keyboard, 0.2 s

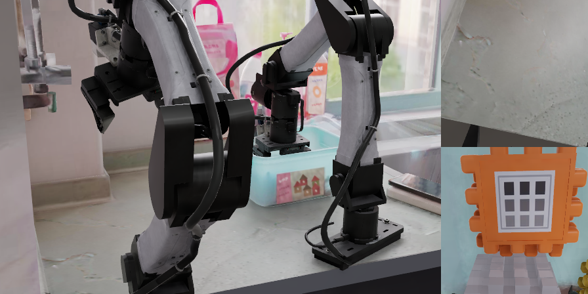R 129 512 1386, -3 100 6, 91 0 42, 63. L -130 253 954, -20 79 58, 80 -20 56, 92. Camera 558, 0 30 95, 100 0 0

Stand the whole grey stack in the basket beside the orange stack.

R> a2 r33 w5 i6 j3 x1
